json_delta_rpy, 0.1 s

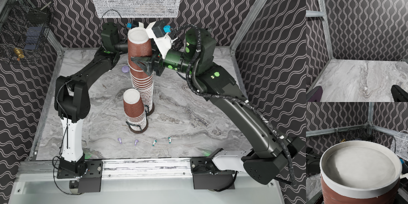R 318 3 440, 46 88 -12, 89 -46 -2, 76. L 490 -42 294, 4 -100 -1, -100 -4 2, 90. Camera -46 -25 830, 43 -1 -90, -2 -100 0

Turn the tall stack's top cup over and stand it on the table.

{"right": {"position": {"x": -1.9, "y": 1.0, "z": 20.1}, "rotation": {"roll": 0.3, "pitch": -0.3, "yaw": 0.7}, "grip": 0.82}}
